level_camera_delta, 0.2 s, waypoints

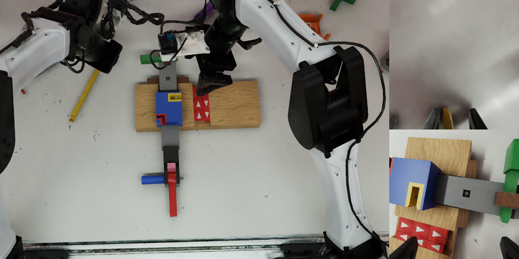R 33 795 380, -40 88 -26, -24 17 96, 92. L -157 840 437, 18 94 29, 86 -1 -50, 30. Camera 854, 4 95 31, 100 -4 0

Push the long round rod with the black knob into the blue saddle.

R500500500500500500500 L496477504502499501501
